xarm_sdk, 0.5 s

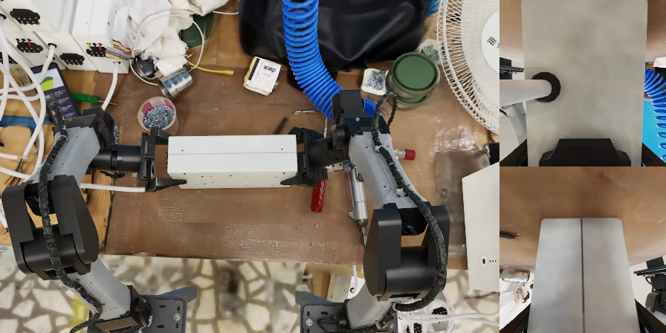R 334 -79 86, -6 70 -71, -100 -7 2, 83. L 322 145 110, 6 -93 -37, 100 6 0, 83. Camera 107 -10 953, 24 1 -97, 4 -100 0
right.set_servo_cartesian([334.1, -78.7, 85.9, 178.7, 44.6, -86.7])
right.set_gripper_position(759)
left.set_servo_cartesian([322.1, 144.7, 110.3, 179.9, 68.3, 93.6])
left.set_gripper_position(759)

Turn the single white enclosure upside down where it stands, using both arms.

right.set_servo_cartesian([335.9, -77.4, 86.1, 178.9, 45.0, -86.5])
right.set_gripper_position(656)
left.set_servo_cartesian([323.4, 144.7, 109.2, 178.8, 68.4, 92.7])
left.set_gripper_position(628)
